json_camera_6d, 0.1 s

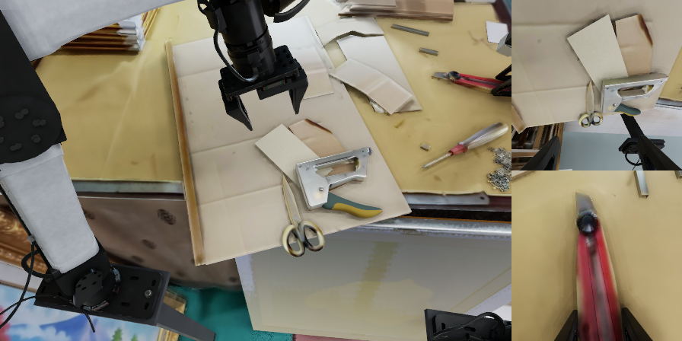R 536 -189 715, -44 10 89, 48 -82 33, 40. L 25 -89 518, 27 59 76, 94 -32 -8, 74. Camera 562, -7 -52 -85
{"right": {"position": [0.536, -0.189, 0.715], "rotation": [-0.760, -0.571, -0.311, 0.479, -0.815, 0.326], "gripper": 0.040}, "left": {"position": [0.025, -0.089, 0.518], "rotation": [-0.196, -0.743, 0.639, 0.943, -0.321, -0.084], "gripper": 0.074}}

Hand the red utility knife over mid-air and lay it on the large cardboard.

{"right": {"position": [0.535, -0.186, 0.716], "rotation": [-0.760, -0.573, -0.307, 0.478, -0.812, 0.335], "gripper": 0.000}, "left": {"position": [0.024, -0.091, 0.513], "rotation": [-0.196, -0.750, 0.632, 0.940, -0.327, -0.096], "gripper": 0.074}}
